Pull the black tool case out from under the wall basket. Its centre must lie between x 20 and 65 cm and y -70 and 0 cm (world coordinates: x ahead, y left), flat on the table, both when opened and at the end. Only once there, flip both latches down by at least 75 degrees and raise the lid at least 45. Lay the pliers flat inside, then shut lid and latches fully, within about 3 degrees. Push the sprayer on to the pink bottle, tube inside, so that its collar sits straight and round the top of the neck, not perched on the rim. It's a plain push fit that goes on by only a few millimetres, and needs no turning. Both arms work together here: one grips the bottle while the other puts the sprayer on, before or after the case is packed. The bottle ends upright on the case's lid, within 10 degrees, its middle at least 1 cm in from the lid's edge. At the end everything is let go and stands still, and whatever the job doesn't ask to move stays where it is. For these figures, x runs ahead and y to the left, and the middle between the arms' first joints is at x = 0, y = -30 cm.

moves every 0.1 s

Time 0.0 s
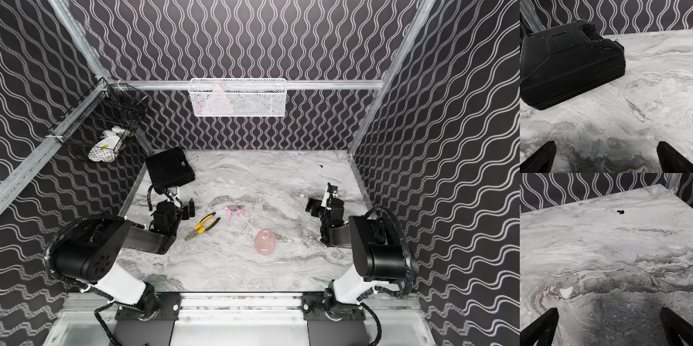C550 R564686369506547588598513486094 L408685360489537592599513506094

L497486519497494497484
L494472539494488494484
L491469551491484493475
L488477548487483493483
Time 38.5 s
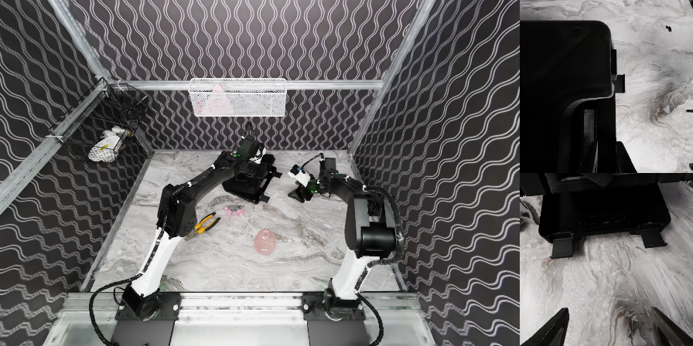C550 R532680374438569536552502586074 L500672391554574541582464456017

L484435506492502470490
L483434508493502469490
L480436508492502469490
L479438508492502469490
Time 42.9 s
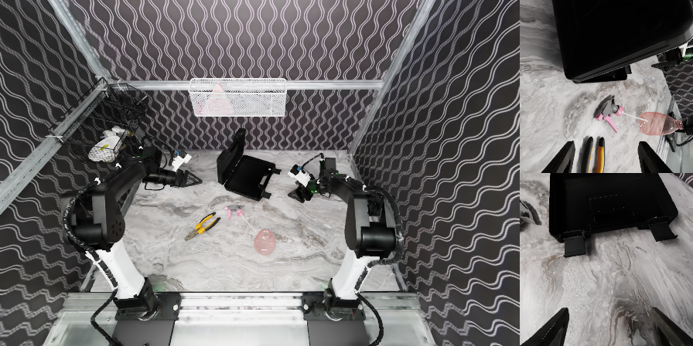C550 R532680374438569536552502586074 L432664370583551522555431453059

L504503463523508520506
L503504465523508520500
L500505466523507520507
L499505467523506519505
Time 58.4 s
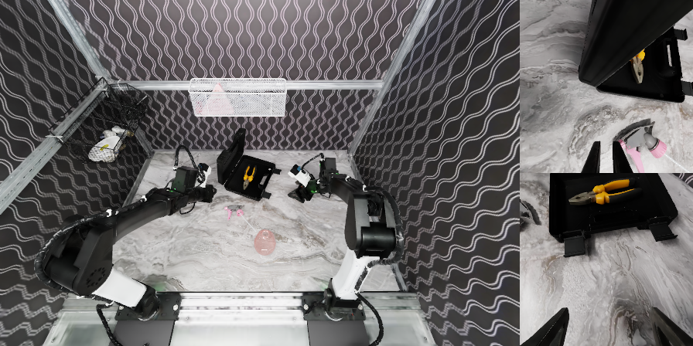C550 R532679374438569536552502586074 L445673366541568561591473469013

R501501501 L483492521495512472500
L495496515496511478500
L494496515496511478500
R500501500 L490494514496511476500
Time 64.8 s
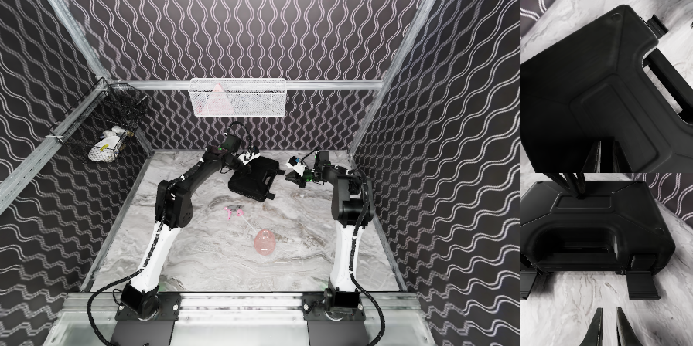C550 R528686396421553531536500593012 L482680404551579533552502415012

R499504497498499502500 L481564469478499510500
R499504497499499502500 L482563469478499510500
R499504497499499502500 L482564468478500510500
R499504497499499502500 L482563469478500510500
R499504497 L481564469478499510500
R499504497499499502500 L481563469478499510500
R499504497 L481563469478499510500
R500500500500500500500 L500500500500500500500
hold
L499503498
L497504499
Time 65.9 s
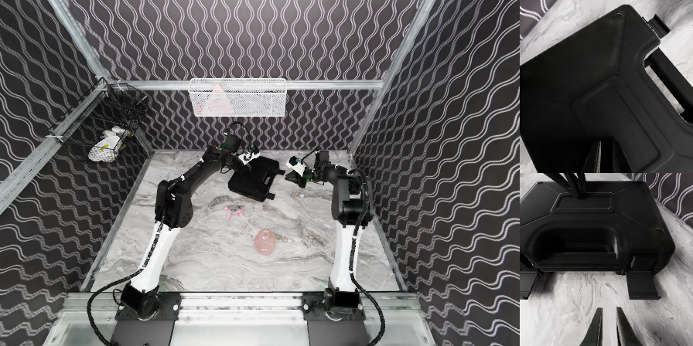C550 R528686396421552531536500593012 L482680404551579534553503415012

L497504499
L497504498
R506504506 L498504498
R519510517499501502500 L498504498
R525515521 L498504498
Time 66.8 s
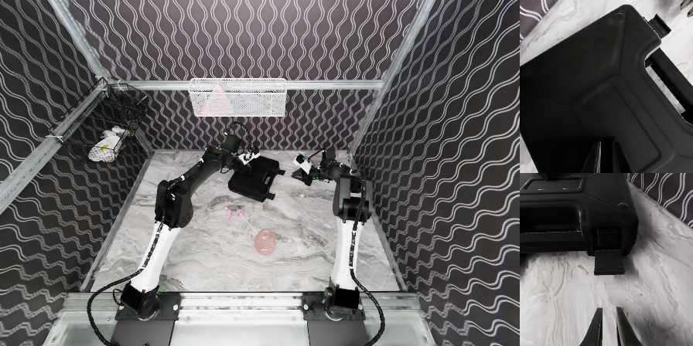C550 R537690403422553533540501592012 L481680404551579534553503415012

R492498496499497502500 L498504498
R492498496500497502500 L497504498
R492498496500497502500 L498504498
R492499496500498502500 L498504498
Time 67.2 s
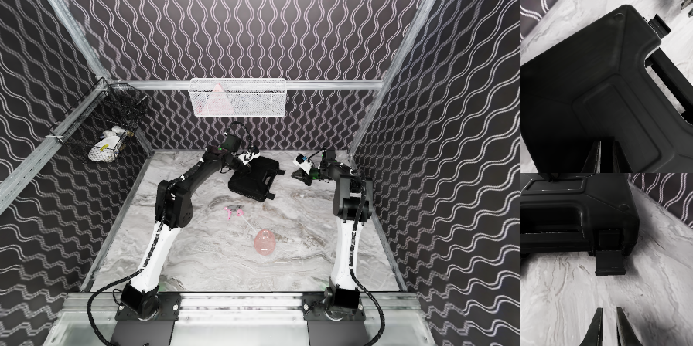C550 R537690403422552533539501592012 L481680404551579534553503415012

R492499496499498502500 L498504498
R492499496499498502500 L498504498
R492499496 L498504498
R492499496 L498504498
R492499496 L498504498
R493499497 L499503498
R495500497 L499504497
R498500498 L499504497
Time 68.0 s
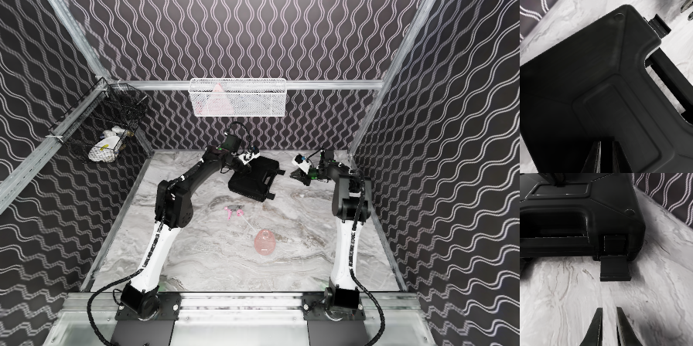C550 R535690402420551532538502593012 L481680404550579534553503415012

L499503497
L499504497
L499504497
L499504497
L499504497
L499504497
L499504497
L500504497
L500503497
L500503497
R494507506501500499500 L495517491494500503500
R488513512 L492531485490500506500
R487513512 L491532485490500506500
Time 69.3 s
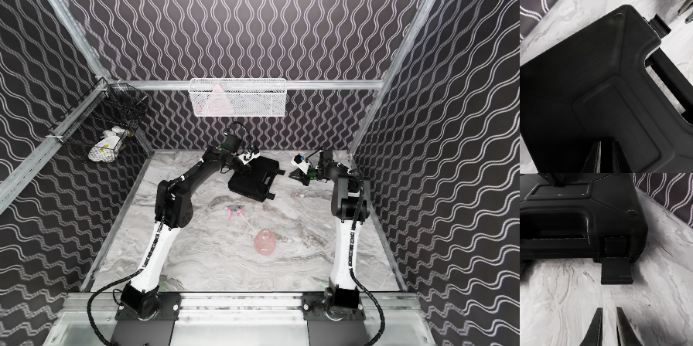C550 R533691402420551531537502593012 L481680404551579534553503415012

R489518514501501497500 L487543479486499508500
R493520514501503496500 L483555473482499511500
R493517516502503496500 L484554473482499511500
R490515516501503496500 L484553474482499510500
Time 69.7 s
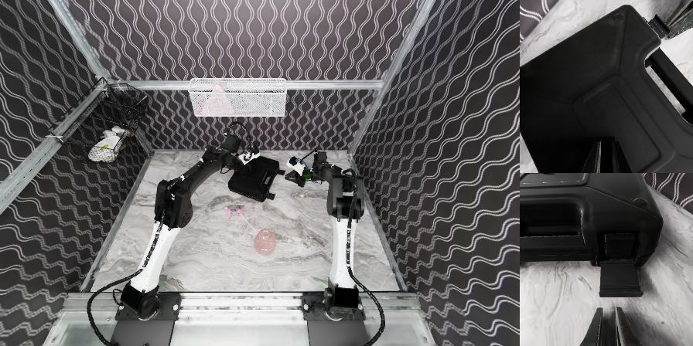C550 R529696404420552530537503593012 L481680404551579535553504415012

R485509516502502497500 L485553474482499510500
R482505516502502497500 L485553474482499510500
R485490514505501500500 L485553474482499510500
R487475512508499503500 L485553474482499510500
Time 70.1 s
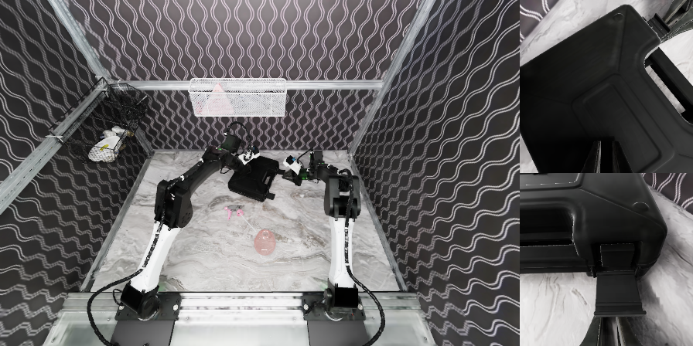C550 R526697406420552530538504593012 L481680404550579535553504415012

R486461512511497505500 L485553474482499510500
R485457512512497505500 L485553474482499510500
R484448511513496506500 L485553474483499510500
R482439510513496507500 L485553474482499510500
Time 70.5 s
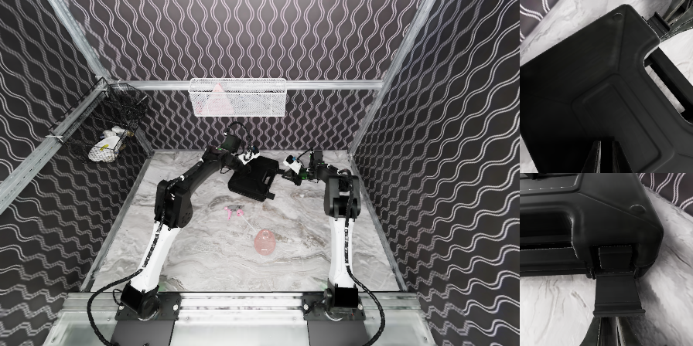C550 R525696406420551531538505592012 L481680404550579535553504415012

R473435511515495508500 L485553474482499510500
R465432512516494508500 L485553474482499510500
R459438512515493508500 L485553474482499510500
R458446510513493508500 L485553474482499510500
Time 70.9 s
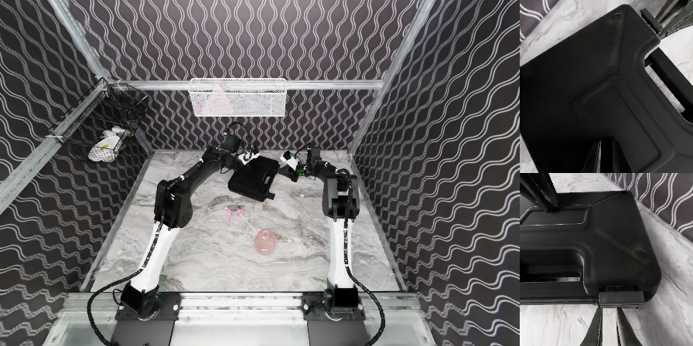C550 R520688408417546531536503593012 L481680404550579535553504415012

R466452508512494507500 L485553474482499510500
R473456507512495506500 L486553474483499510500
R477460505511495505500 L487553475483500510500
R478461504511494504500 L488553475483500509500
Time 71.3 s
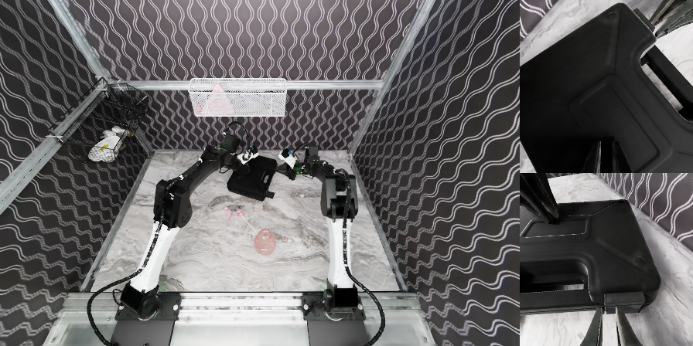C550 R517687409416544531537503593012 L480680404549580535554504416012

R492467499510496503500 L489553475483500509500
R506472494508497502500 L489553475483500509500
R513475492507498502500 L489553475483500509500
R526481491505500500500 L489553475483500509500
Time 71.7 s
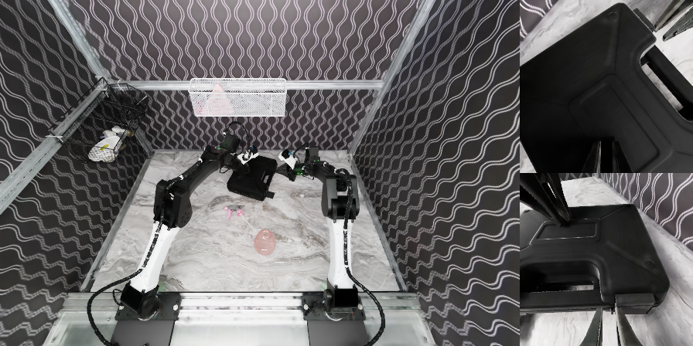C550 R517685407414543529534504594012 L480680404549580535554504416012

R538490491503503498500 L489553475483500509500
R540494491501504497500 L489553475483500509500
R526493480503503495500 L489553475483500509500
R509491469506502493500 L489553475483500509500
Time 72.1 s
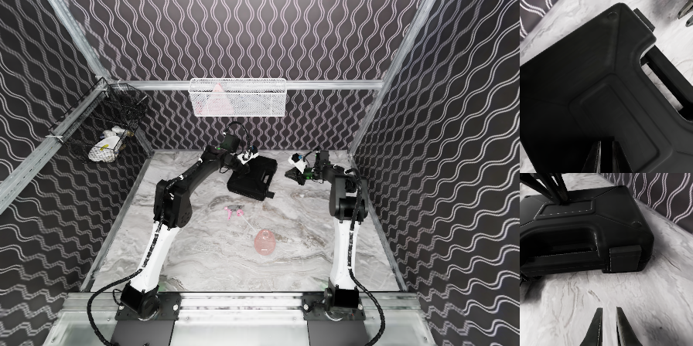C550 R528689400416545531538508592012 L480680404549580535554504416012

R499487469508501493500 L489553475483500509500
R494483474511500492500 L489553475483500509500
R493484477511500493500 L489553475483500509500
R491489471508500493500 L489553475483500509500
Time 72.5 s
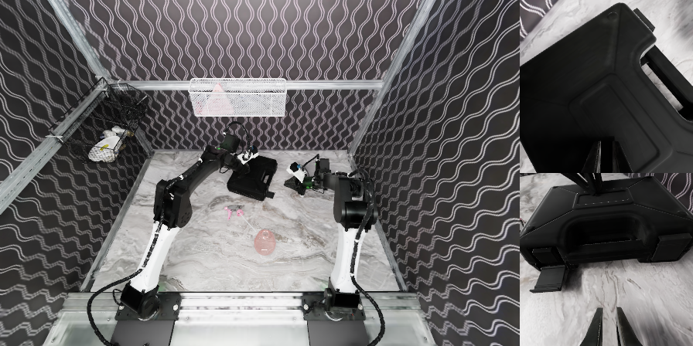C550 R525688386417548530537507593012 L480680404549580535554504416012

R493489480508501494500 L489553475483500509500
R495490480508502494500 L489553475483500509500
R496491478507502494500 L489553475483500509500
R496492471505503494500 L489553475483500509500
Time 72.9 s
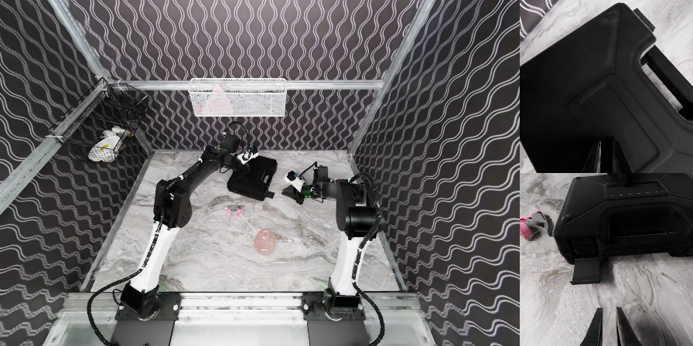C550 R523689375419550529536505593012 L480680404549580535554504416012

R492496478505503495500 L489553475483500509500
R489501485506503496500 L489553475483500509500
R487514494505503496500 L489553475483500509500
R486524499503503496500 L489553475483500509500
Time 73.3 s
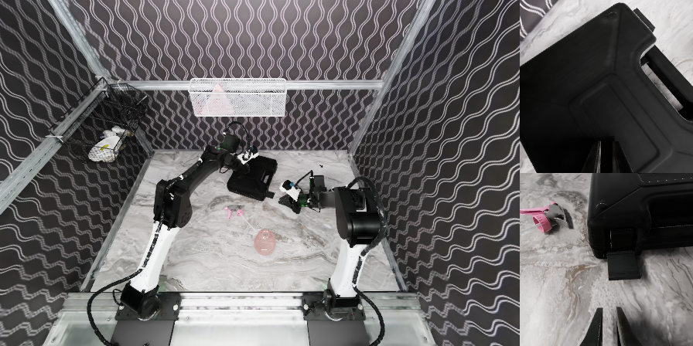C550 R519692366419552528536506593012 L480680404549580535554504416012

R491518505503503497500 L489553475483500509500
R492514513503504497500 L489553475483500509500
R491510518504504497500 L489553475483500509500
R485504522505504498500 L489553475483500509500
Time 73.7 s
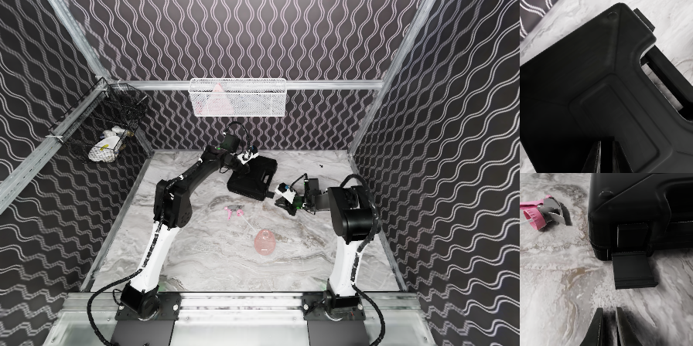C550 R514697366420553528536505593012 L480680404549580535554504416012

R480499525506503498500 L489553475483500509500
R484484521507502500500 L489553475483500509500
R490469518508501503500 L489553475483500509500
R491455517511499505500 L489553475483500509500
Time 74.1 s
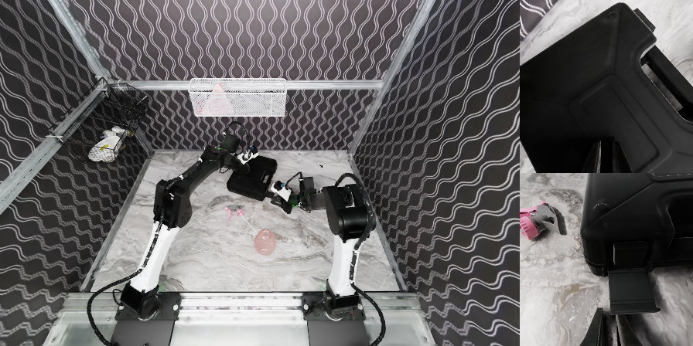C550 R510697369420552529537505593012 L479680404549580535554504416012

R490454516512499505500 L489553475483500509500
R490449515513498506500 L489553475483500509500
R489446514514498508500 L489553475483500509500
R483447515515497508500 L489553475483500509500
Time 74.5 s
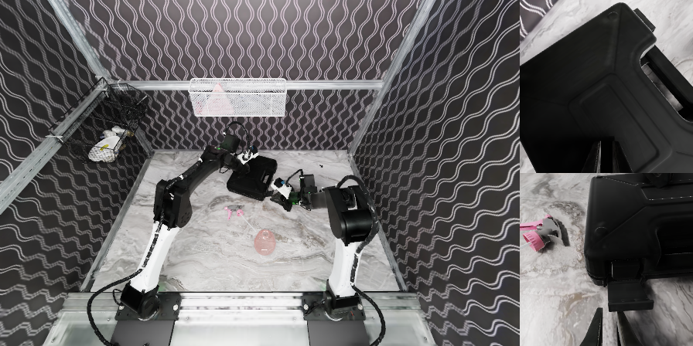C550 R509691370419550530537505593012 L479680404549580535554504416012

R477448517516496509500 L489553475483500509500
R472459517515496508500 L489553475483500509500
R470467517513497507500 L489553475483500509500
R476472515512498506500 L489553475483500509500
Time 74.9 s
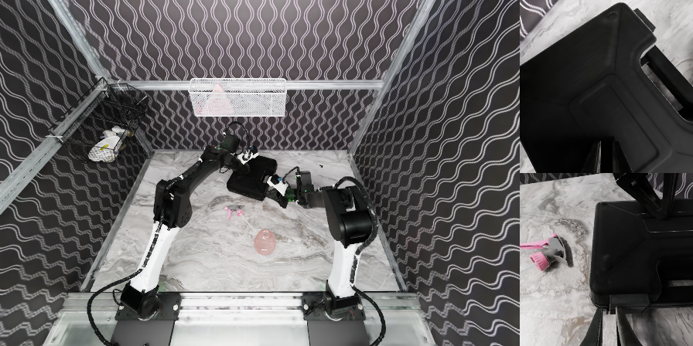C550 R503686371416545530535502594012 L479680404549580535554504416012

R484477514510499504500 L489553475483500509500
R489479514510499504500 L490553474483500509500
R489480514511498503500 L491553474483500508500
R503483508509500502500 L491552475483500508500
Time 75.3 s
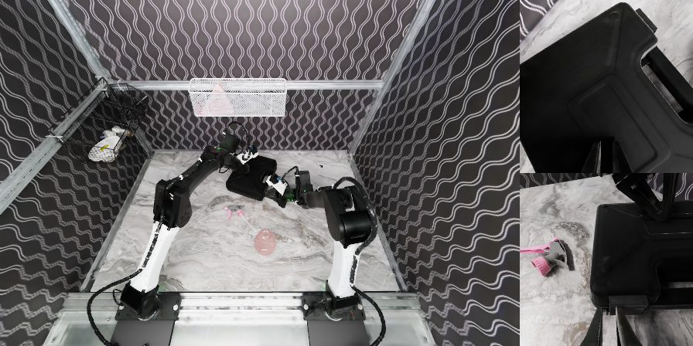C550 R503685371415544530535504593012 L479680404549580535554504416012

R517486503506501500500 L491552475483500508500
R530489498504502499500 L491552475483500508500
R532491496503503498500 L491552475483500508500
R537488502502504495519 L491552475483500508500
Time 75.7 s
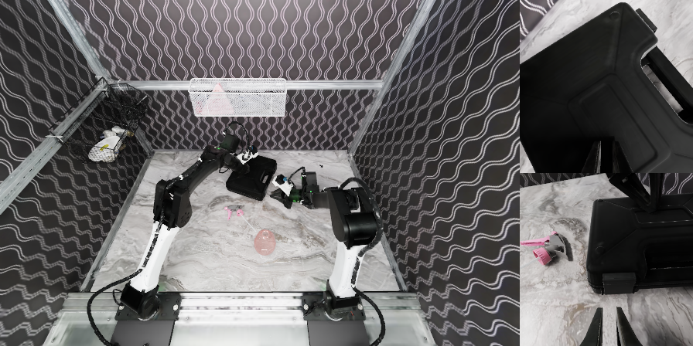C550 R510685371416545532538505592016 L479680404549580535554504416012

R537485509503503492519 L491552475483500508500
R541483515502503489511 L491552475483500508500
R534483515504503490500 L491552474483500508500
R535486515500503488522 L491552475483500508500
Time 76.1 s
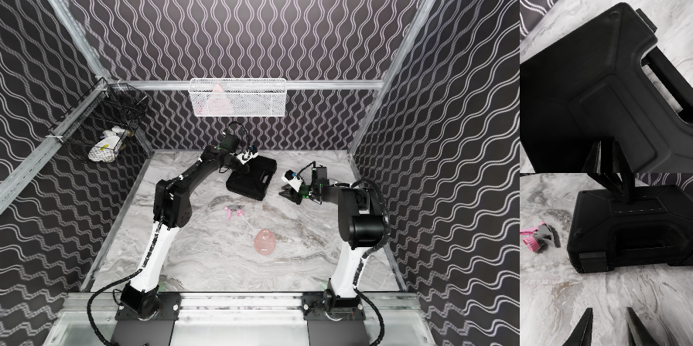C550 R521683374421550534541503591035 L479680404549580535554504416012

R534492512496503487522 L491552475483500508500
R533493514495503486513 L491552474483500508500
R532498512495503487523 L491552474483500508500
R528506506493503488523 L491552475483500508500
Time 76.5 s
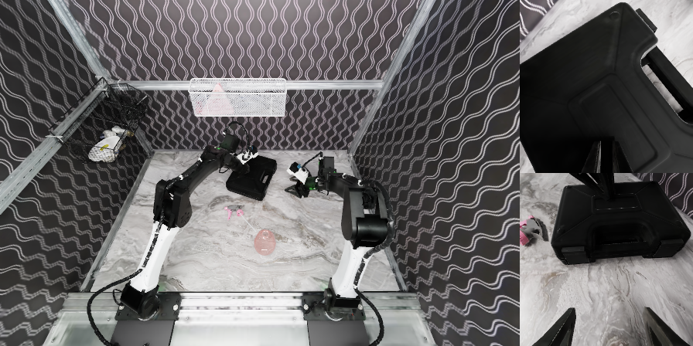C550 R528678379426558534542501591068 L479680404549580535554504416012

R523509503493502490513 L491552475483500508500
R520507503495502491500 L491552474483500508500
R518504504497502492500 L491552474483500508500
R517503506498502493500 L491552475483500508500
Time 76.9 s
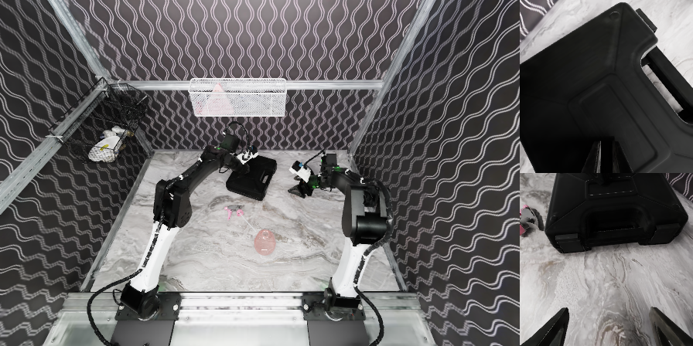C550 R532679379430564531543503590074 L479680404549580535554504416012

R516502507498502493500 L491552475483500508500
R516502507498502493500 L491552474483500508500
R516502507499502493500 L491552475483500508500
R514503505499502494500 L491552475483500508500
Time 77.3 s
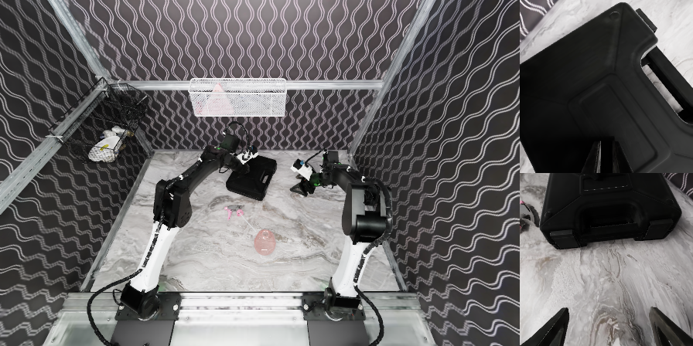C550 R535678381432567530544504590074 L479680404549580535554504416012

R511504504500502495500 L491552475483500508500
R509504504500502496500 L491552475483500508500
R509503504500502496500 L491552475483500508500
R508503504500502496500 L491552474483500508500
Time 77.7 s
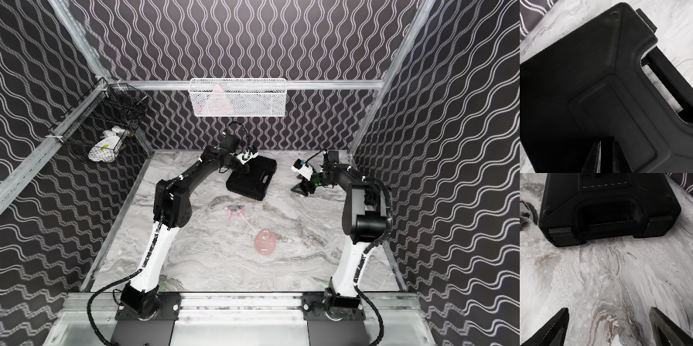C550 R535679380433567530544504590074 L479680404549580535554504416012

R508503505501502496500 L491552474483500508500
R508502505501502497500 L491552475483500508500
R508502505501502497500 L491552475483500508500
R508502505501501497500 L491552475483500508500
R508502505501501497500 L491552475483500508500
R508502505501501497500 L491552475483500508500
R508502506501502497500 L491552475483500508500
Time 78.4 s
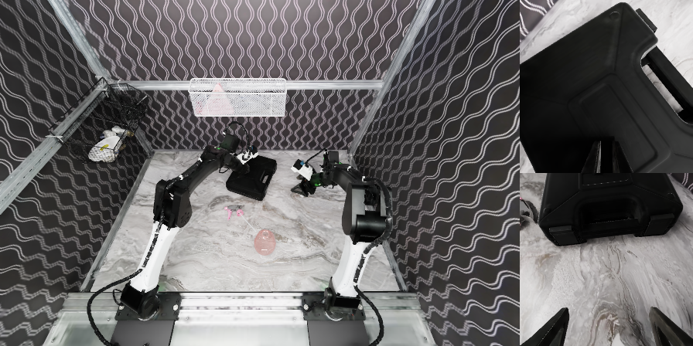C550 R536679380433568530544504590074 L479680404549580535554504416012

R508501506501502497500 L491552474483500508500
R507501505501502497500 L491552475483500508500
R506501505501501497500 L491552475483500508500
R505501504501501497500 L491552475483500508500
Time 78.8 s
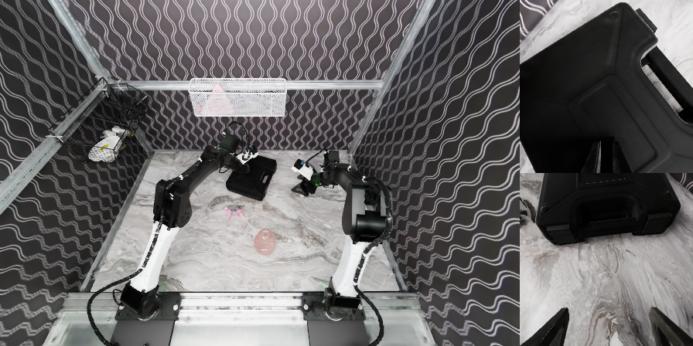C550 R536679381433568530544504590074 L479680404549580535554504416012

R505501504 L491552475483500508500
R505502504 L491552475483500508500
R505502504 L491552475483500508500
R505501504 L491552475483500508500
R505501503 L491552475483500508500
R505501503 L491552475483500508500
R505501504 L491552474483500508500
R505501503 L491552474483500508500
R505501503 L491552475483500508500
R506501505502501497500 L497540481488501505500
R507502506502502497500 L503527488492502502500
R507501506502502497500 L503527488492502502500
R508501507503502497500 L508515494495503499500
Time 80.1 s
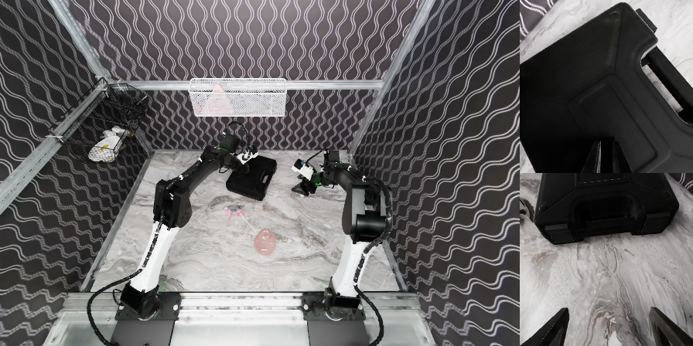C550 R536679381434569530545503589074 L479680404549580535554504416012

R509501508503502496500 L515503500500504496500
R509501508503502496500 L515502501500504495500
R507501507503502497500 L512488499501503495500
R506501507502501497500 L508473498503503495500
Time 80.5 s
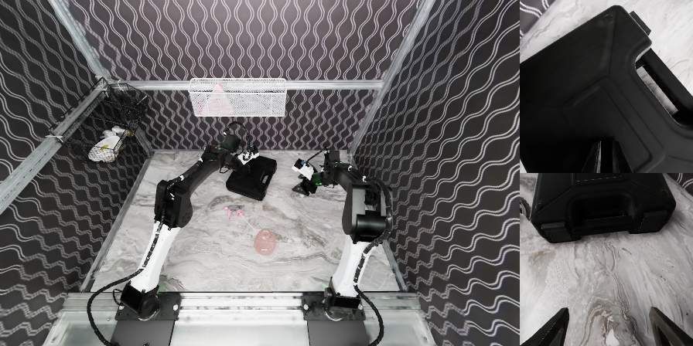C550 R537679382435569531545502589074 L480680404550580533553502415012

R506501506502501497500 L505459497504502495500
R506501505502501498500 L505455497505502495500
R506501505502501498500 L504447492506501493500
R506501505502501498500 L505439489509500490500
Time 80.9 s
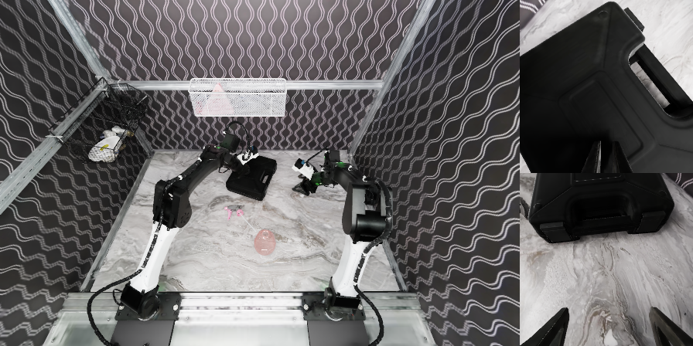C550 R537679382435569532545502589074 L479678400550581531553500415012

R504501503 L503441478511499489513
R503501503501501499500 L504445473514497487513
R502501502 L506452478515497487507
R501501501 L507456481517496486512
